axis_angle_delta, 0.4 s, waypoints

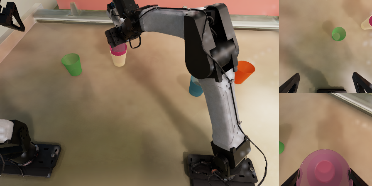R 470 71 149, 57 46 -69, 63 -78 0, 78. L 271 353 307, 44 0 -90, 1 -100 0, 95. Camera -142 -65 562, 61 4 -79, 7 -100 0

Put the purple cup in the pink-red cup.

right position: 0.5 0.4 -2.0; rotation: 0.62 -0.79 0.00 3.7; gripper: 6.8
